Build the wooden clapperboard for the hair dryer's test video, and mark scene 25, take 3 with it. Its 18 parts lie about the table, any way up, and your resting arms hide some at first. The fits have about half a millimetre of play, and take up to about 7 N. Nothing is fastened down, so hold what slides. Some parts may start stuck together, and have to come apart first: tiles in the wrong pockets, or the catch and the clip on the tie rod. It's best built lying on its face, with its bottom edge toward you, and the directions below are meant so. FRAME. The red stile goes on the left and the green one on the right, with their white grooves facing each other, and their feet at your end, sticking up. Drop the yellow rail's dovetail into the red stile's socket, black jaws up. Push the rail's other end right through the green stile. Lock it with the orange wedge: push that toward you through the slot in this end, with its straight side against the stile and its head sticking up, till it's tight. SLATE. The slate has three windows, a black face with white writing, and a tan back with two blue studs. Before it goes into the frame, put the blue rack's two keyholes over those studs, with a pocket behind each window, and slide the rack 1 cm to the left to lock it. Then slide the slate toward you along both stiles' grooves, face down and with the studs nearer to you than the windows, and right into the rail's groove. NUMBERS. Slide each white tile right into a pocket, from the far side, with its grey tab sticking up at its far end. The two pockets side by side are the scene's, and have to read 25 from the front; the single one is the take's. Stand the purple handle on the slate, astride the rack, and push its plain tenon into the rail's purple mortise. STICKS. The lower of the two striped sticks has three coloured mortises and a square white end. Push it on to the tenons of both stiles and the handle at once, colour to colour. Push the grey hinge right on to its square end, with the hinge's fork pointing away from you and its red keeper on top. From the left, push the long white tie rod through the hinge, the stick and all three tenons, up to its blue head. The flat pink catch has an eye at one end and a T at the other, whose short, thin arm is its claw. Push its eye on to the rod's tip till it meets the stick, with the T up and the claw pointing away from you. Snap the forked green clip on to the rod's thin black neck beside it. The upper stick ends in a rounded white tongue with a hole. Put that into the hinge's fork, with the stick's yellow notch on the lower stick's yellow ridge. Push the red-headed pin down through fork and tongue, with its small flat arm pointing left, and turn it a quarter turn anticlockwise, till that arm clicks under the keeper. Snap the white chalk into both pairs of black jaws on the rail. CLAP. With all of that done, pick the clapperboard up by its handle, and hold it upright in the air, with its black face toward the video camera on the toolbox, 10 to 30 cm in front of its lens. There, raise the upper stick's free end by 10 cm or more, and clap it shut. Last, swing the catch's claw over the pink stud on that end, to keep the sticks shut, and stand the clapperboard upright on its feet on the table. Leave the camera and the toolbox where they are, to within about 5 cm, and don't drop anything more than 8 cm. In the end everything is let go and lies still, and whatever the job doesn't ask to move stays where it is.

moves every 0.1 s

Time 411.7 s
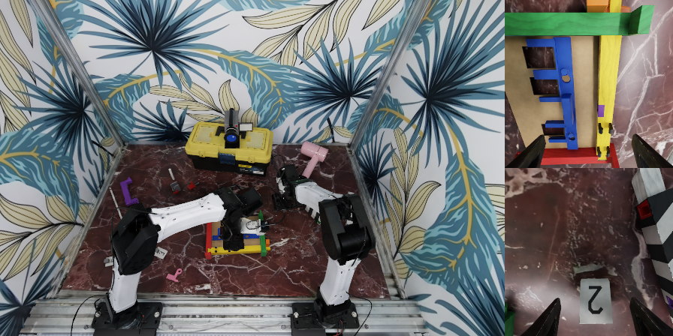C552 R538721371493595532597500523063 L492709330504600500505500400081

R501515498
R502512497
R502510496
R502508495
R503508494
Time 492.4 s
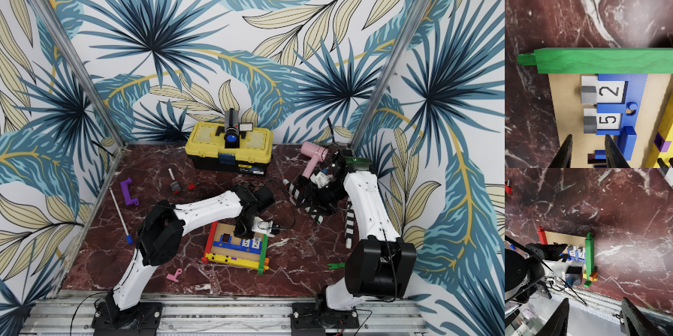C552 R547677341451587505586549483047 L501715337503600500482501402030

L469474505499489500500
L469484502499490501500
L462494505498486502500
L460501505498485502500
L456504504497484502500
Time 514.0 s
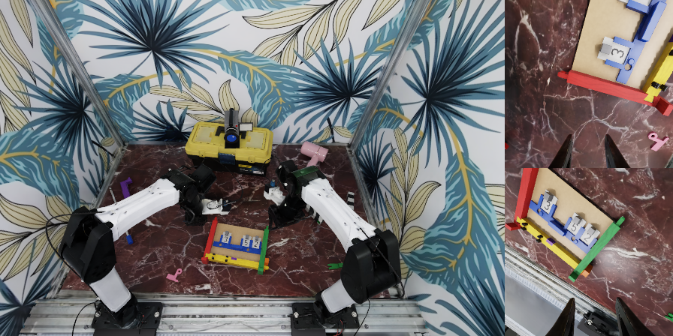C552 R524688331472595489585530544036 L461699342509599506516504401029

R485515495504484494500 L473486501500485494500
R483516494504483494500 L471484502500484494500
R483516494505482493500 L470482501500483493500
R486514495504485494500 L474488499499486495500
R483515494505483494500 L471484498500484495500
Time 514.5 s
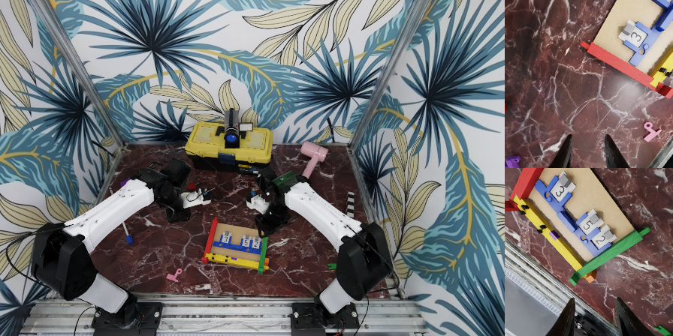C552 R516692327480597487575524562036 L449692344515598512537505407029

R481516494506481494500 L471483498501483494500
R475519490507477493500 L465480497501479493500
R473520489507476493500 L461477498502477492500
R473520490507476493500 L476485498500484494500
R472519490508476493500 L489495497498492496500
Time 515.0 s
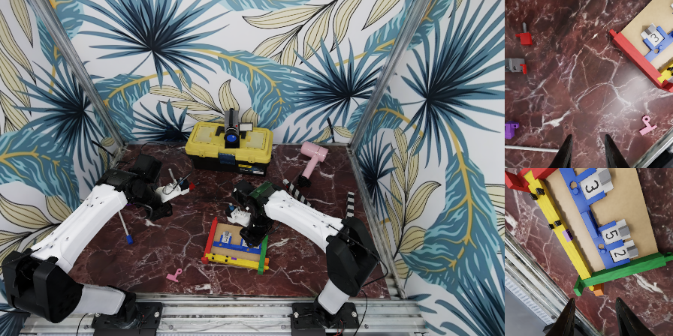C552 R506698322490599489554515583036 L436684343518596520558506419029

R470518490509476494500 L499502498497497498500
R468516490510476495500 L500503499497499498500
R466514491510476496500 L501503500
R467513493510478497500 L500503500
R475510497509483498500 L501503501
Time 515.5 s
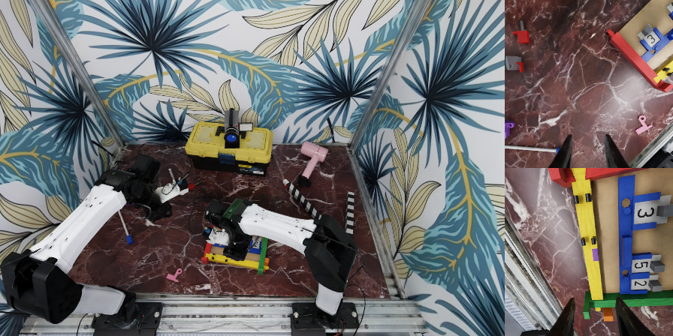C552 R494705314499600494527506596036 L437684343520596519559504419029

R484514501507489498500 L500503501
R490516504506494499500 L499503501
R492519504504495499500 L499501501
R495517502503496499500
R497517500502497498500
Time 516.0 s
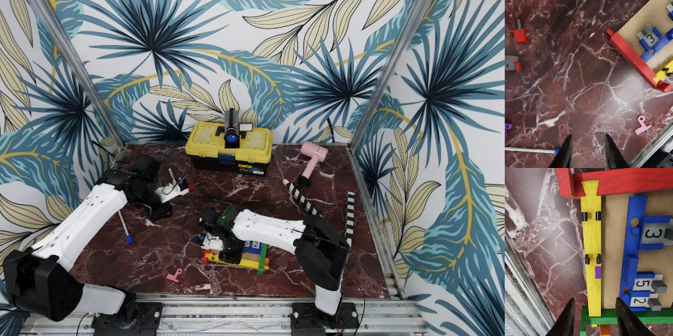C552 R490709315499600498521502598036 L437684343520596518559503419029

R498515500502498498500
R499516500502498498500
R500516500501498498500
R501516500
R501516500
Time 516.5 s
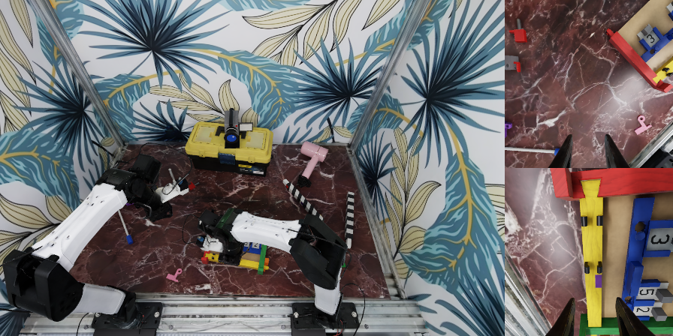C552 R490713315499600499520501598036 L437684343520596518559503420029

R501513500
R501510500
R501507500
R501507499
R502507499
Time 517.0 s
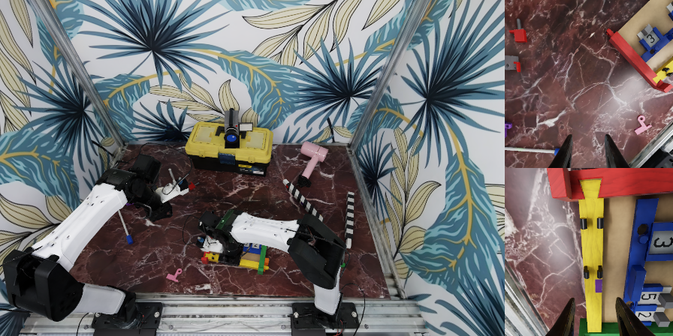C552 R490714315499600499520501598036 L437684343520596518559503420029

R502506499
R501504499
hold
hold
hold
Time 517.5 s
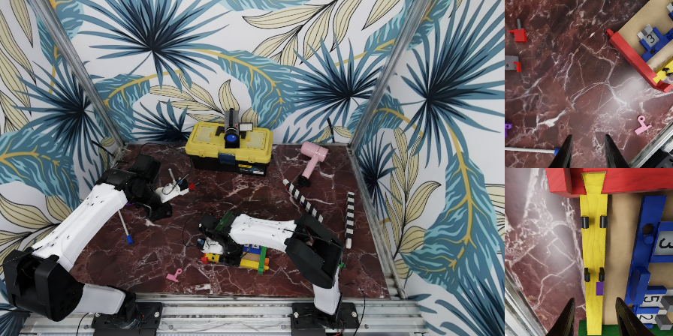C552 R490716315500600500519500598036 L437684343520596518559503420029

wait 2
R500505500
R500509500
R500512500
R500509500
R498507501
R498506501
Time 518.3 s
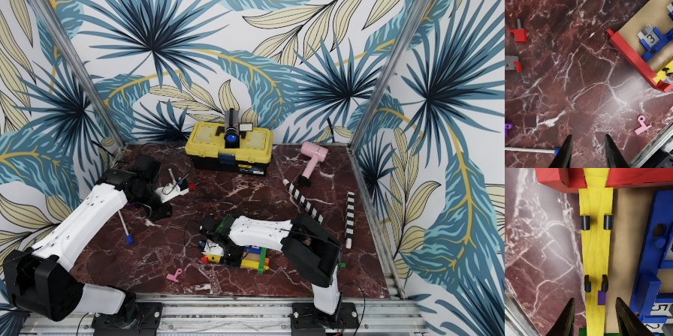C552 R490719315501600499519500598036 L437684343520596518559503420029

R498508501501500501500
R499509500
R499507501
R498504501
R498501501
